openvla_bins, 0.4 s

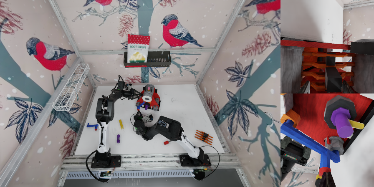R -12 160 946, -5 -70 71, 27 67 69, 0. L -16 15 1004, 90 12 41, 40 -56 -73, 44. Camera 897, -2 -64 -77

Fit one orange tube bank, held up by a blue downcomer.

128 128 128 128 128 128 0 128 128 127 128 129 127 122
